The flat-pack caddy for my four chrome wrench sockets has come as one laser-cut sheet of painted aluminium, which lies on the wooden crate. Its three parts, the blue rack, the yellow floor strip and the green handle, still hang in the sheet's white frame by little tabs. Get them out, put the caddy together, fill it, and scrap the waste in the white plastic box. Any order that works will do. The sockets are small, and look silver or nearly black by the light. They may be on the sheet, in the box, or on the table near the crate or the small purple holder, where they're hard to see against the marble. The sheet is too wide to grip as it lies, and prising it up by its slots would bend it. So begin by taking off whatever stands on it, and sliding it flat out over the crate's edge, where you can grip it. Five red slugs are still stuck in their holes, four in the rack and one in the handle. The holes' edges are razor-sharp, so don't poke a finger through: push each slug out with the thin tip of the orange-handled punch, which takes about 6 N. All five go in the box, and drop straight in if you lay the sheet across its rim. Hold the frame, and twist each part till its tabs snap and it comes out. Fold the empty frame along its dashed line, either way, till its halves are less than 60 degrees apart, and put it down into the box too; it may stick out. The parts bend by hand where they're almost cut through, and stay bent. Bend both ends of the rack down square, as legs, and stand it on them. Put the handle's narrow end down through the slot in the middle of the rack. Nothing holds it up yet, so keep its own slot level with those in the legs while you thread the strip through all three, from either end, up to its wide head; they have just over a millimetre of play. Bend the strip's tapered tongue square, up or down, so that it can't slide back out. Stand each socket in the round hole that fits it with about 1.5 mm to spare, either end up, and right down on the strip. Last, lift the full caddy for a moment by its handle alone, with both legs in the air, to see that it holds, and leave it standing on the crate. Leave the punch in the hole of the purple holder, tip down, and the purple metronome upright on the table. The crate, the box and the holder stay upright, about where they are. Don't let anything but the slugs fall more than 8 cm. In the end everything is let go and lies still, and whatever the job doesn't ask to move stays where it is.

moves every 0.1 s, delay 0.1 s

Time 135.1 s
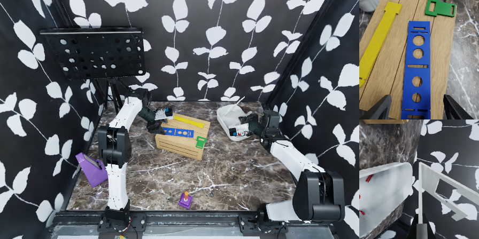C551 R581671388475545586475412540004 L484682378563577495494499400070

R546545513488535486497
R535554512484527487497
R524554511483519489497
R513547511484512491497
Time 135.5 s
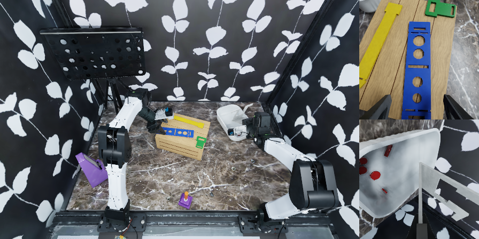C551 R592685391507559580475423559004 L484682378564577496493500400070

R505545511484507492497
R503538508489505495497
R502533504493503497497
R502520501497503499497
